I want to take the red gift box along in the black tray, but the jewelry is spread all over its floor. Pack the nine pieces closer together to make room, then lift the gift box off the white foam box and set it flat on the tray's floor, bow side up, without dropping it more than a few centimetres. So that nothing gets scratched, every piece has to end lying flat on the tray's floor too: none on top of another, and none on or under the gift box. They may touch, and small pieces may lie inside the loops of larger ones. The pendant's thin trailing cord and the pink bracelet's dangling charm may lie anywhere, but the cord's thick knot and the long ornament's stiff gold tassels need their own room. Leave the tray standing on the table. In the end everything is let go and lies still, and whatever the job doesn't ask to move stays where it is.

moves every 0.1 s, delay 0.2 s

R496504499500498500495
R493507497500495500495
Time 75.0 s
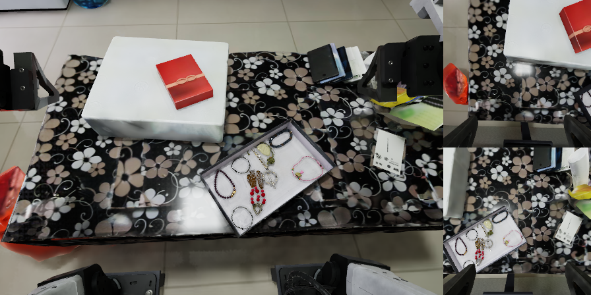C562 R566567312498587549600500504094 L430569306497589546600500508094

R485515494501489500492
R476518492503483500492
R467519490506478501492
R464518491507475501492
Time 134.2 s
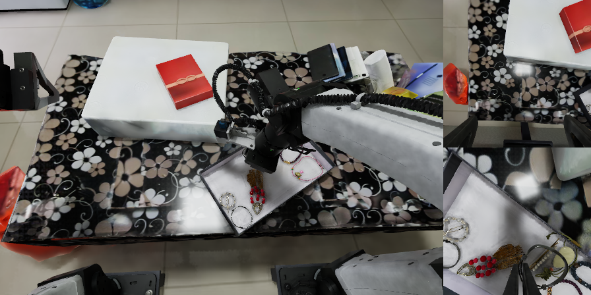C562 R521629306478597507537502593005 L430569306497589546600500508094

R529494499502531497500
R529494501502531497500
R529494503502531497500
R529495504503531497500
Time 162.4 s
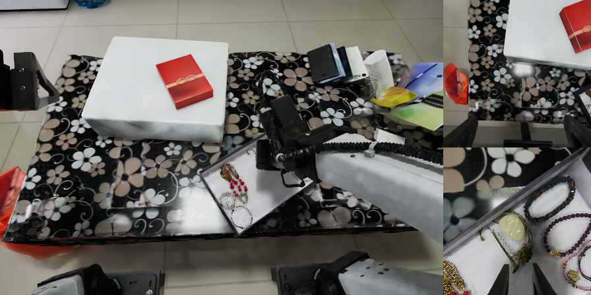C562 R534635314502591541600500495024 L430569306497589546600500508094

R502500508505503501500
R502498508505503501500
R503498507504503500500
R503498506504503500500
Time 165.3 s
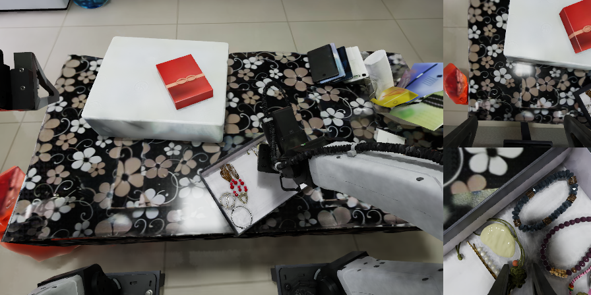C562 R537642316504589545599500490024 L430569306497589546600500508094

R497500500
R497500500
R497500501
R498500500
R498500501
R497499501
R497499500
R497499500
R498499501
R498499501
R497499501
R497499501
R497499500
R497499501
R497499501
R498499501
R498499501
R497499501
R497499500
R497499501
R498499501
R497499501
R497499500
R497499501
R497499501500499500495
R498499501500499500495
R497499501500499500492
R497499501500499500492
R497499500500499500492
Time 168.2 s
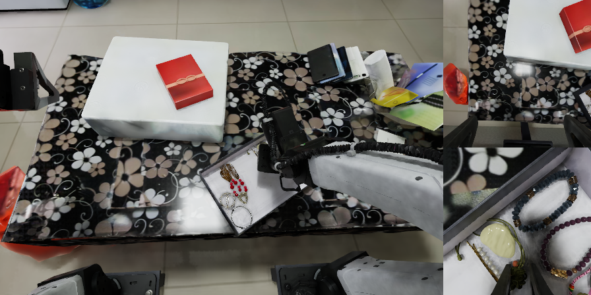C562 R537642316504589545599500490019 L430569306497589546600500508094

R497499501500499500494
R497499501500499500495
R498499501500499500495
R497499501500499500495
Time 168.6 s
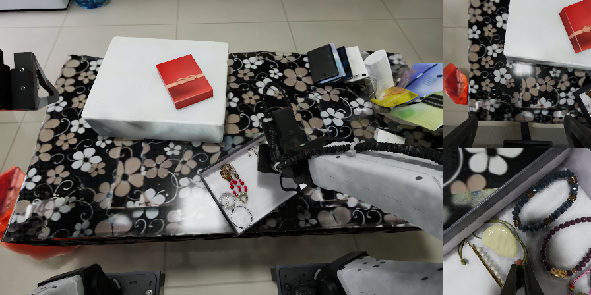C562 R537642316504589545599500490007 L430569306497589546600500508094

R497499500500499500495
R497499500500499500495
R498499500500499500506
R498485501
R497471500
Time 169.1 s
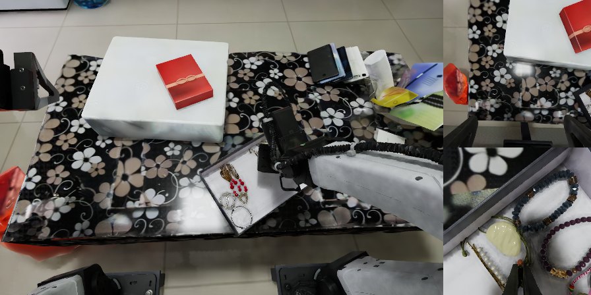C562 R537642316504589545599500490006 L430569306497589546600500508094

R493459498500496500500
R488449498501494501500
R480458490501489501500
R471472479499484500500
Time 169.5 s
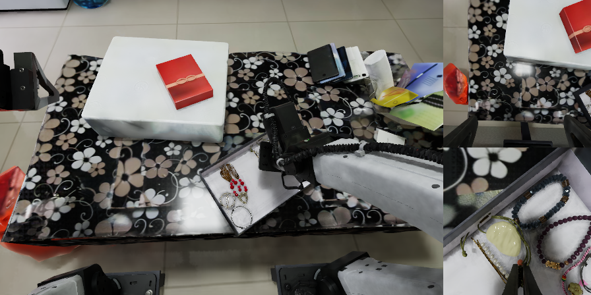C562 R537637316504589545599500490006 L430569306497589546600500508094

R465485471497478499500
R462490469498476499500
R470492476498480500500
R469494474498480500500
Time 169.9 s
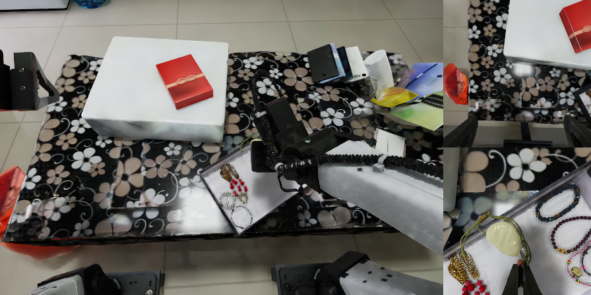C562 R528630312498589546600501503006 L430569306497589546600500508094

R468497470497478500500
R471497472497480500500
R473496473497481500500
R476496475497482501500
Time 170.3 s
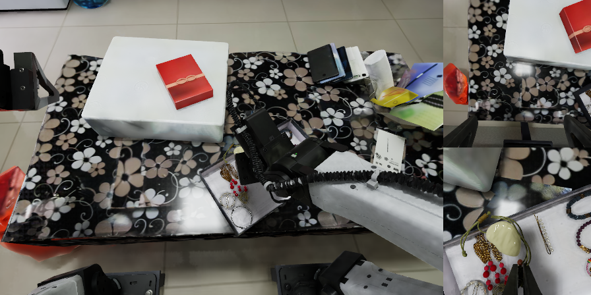C562 R518629306490588546598499522006 L430569306497589546600500508094

R477496476497483501500
R481501479498485501500
R485505482498488501500
R487507485498490501500
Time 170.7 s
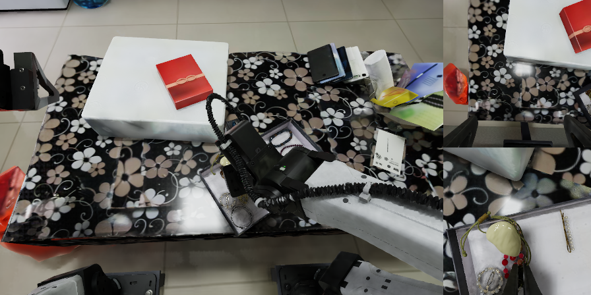C562 R512629301485589544594499535006 L430569306497589546600500508094

R487504490499491503500
R487503494499493504500
R489505495499494503500
R489507495499494503500
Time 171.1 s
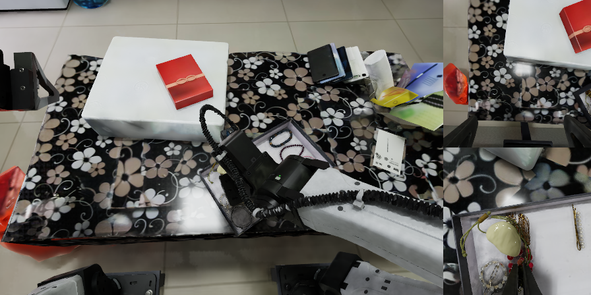C562 R511631298484589542592498540006 L430569306497589546600500508094

R490509495499494502500
R490508495499494502500
R489504495499494503500
R489501496499494503500
